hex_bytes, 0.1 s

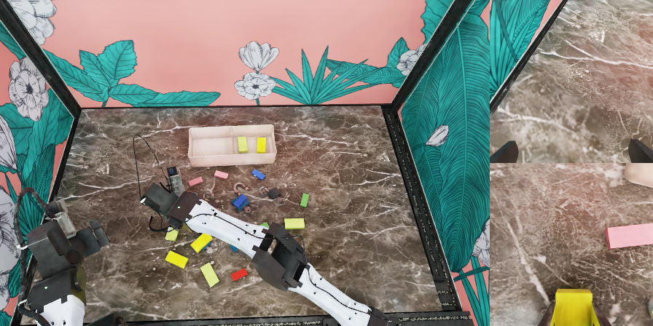R -186 903 374, -13 83 53, 96 -2 27, 28. L -416 782 244, -33 67 67, 90 0 43, 91. Camera 920, 0 87 49, 100 0 0

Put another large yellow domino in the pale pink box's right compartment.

8007FB7FF800800800D33800800800800800800000
